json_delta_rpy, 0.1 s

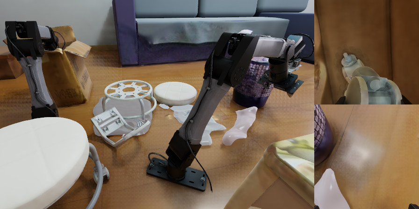R 417 -625 188, 48 -39 -79, -63 -77 0, 92. L 351 494 163, 37 0 -93, 50 -84 20, 50. Camera -361 -340 488, 81 29 -50, 34 -94 0

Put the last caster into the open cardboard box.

{"right": {"position": {"x": -0.5, "y": -0.3, "z": 0.3}}, "left": {"position": {"x": -0.3, "y": -1.7, "z": -0.9}, "rotation": {"roll": -0.7, "pitch": 0.1, "yaw": -0.1}, "grip": 0.36}}
